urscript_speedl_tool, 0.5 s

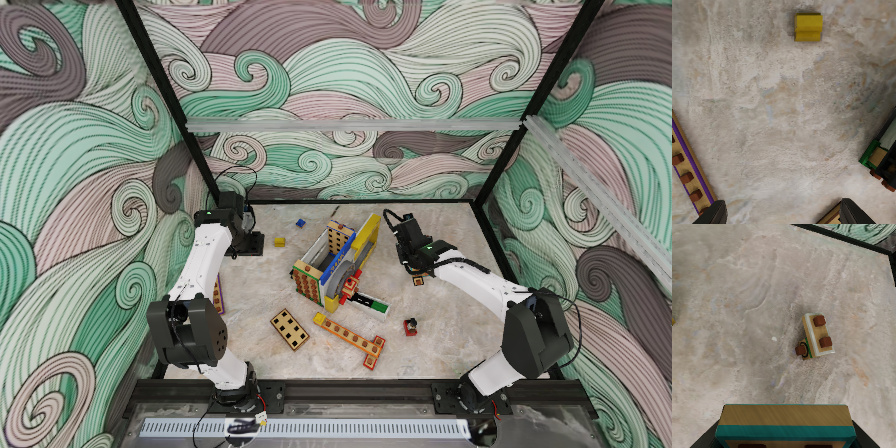R 252 719 509, 26 69 67, 94 -34 -1, 63. L -271 686 477, 0 94 33, 100 0 0, 63. Camera 876, -1 76 65, 100 1 0

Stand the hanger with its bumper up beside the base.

speedl(in_tool([-0.036, -0.049, -0.037, -0.27, 0.36, 0.43]), a=5) # right
rq_move(195) # right
speedl(in_tool([0.000, 0.000, 0.000, 0.00, 0.00, 0.00]), a=5) # left
rq_move(83) # left
